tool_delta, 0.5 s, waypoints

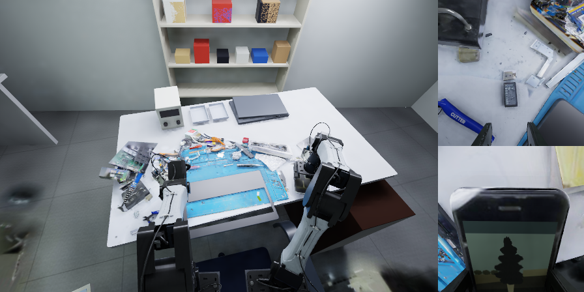R 387 753 425, 0 100 0, 99 0 -17, 67. L -188 748 345, -38 87 32, 64 0 77, 36. Camera 806, 1 78 63, 100 -2 0

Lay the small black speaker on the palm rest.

R504502485499505500459 L510501516504502493501
